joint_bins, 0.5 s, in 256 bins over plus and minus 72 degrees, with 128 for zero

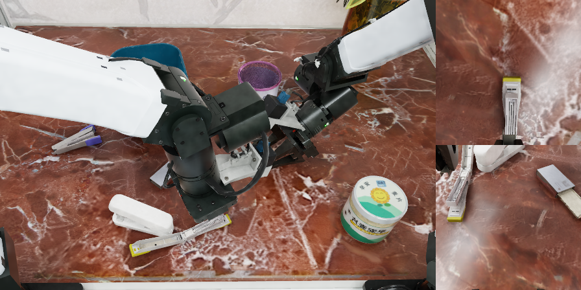R joints 19 118 65 -47 -57 -100, 249 -68 49, -36 77 -53, 91 42 -1, 38. L joints -64 94 59 -44 -1 0, 138 22 63, 8 -16 -98, -90 -43 0, 7. Camera -164 24 571, 65 -2 -76, -1 -100 2

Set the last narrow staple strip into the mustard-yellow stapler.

128 128 128 128 128 128 104 128 128 128 128 128 128 10
